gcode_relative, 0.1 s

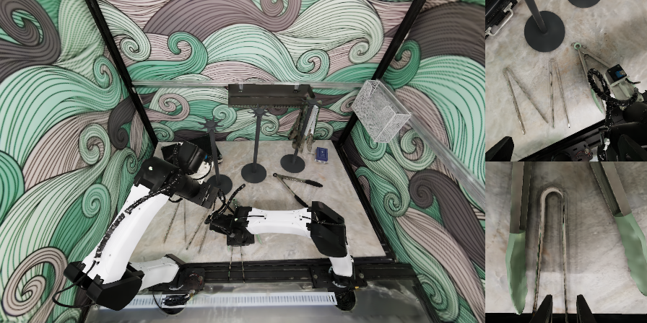R 130 67 52, 14 -1 -99, 5 -100 2, 22. L 199 199 298, 36 -16 -92, -41 -91 0, 94. Camera -147 74 865, 65 -2 -76, -2 -100 1

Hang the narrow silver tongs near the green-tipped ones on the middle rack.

T1 G91 G1 X0.0 Y-0.1 Z-2.5 A0.0 B0.0 C0.0 S23.4
